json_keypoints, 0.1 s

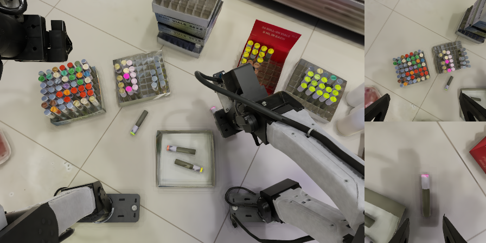R 222 -112 64, 28 14 -95, 42 -91 -1, 41. L 278 256 316, 47 -1 -88, -2 -100 0, 92. Camera 4 1 710, 31 1 -95, 0 -100 -1
{"right": {"points": [187.8, -129.6, 178.0, 209.0, -84.7, 64.6, 234.4, -139.7, 63.8]}, "left": {"points": [222.0, 257.5, 422.5, 276.9, 200.4, 316.4, 279.0, 312.2, 316.3]}}

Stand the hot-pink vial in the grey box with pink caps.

{"right": {"points": [185.7, -126.7, 169.9, 208.1, -83.1, 56.4, 233.0, -137.4, 56.1]}}
